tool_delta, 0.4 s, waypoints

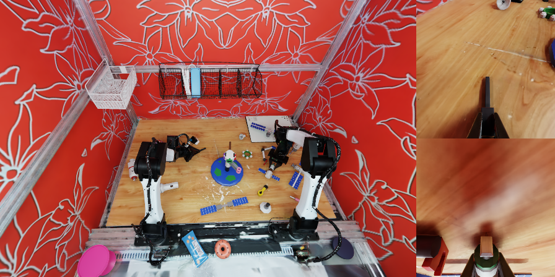R 374 844 491, -17 95 -25, 83 0 -56, 24. L -65 845 601, 74 50 45, 51 2 -86, 13. Camera 863, 0 77 64, 100 -1 0

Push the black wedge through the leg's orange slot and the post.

R500500498499499500513 L526517485491498504487
